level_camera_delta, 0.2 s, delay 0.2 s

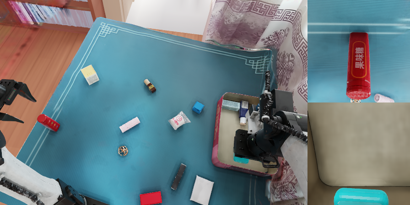R 261 602 123, 0 100 4, 98 1 -21, 41. L -384 567 237, 36 93 -10, 28 -1 96, 67. Camera 699, 0 91 42, 100 0 0

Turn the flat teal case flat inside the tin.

R504519507502500499494 L500500500500500500501
